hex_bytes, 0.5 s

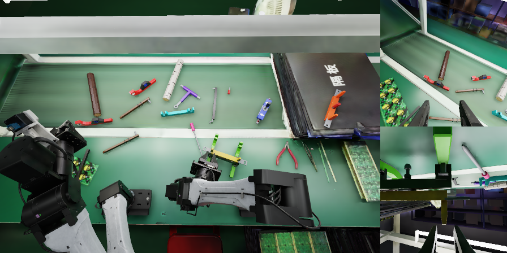R 67 664 154, 30 48 83, -94 -1 34, 23. L -367 449 184, -44 40 80, 84 -13 53, 39. Camera 773, -1 92 38, 100 2 0

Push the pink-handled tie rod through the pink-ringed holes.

800805802800800800C17800800800800800800959
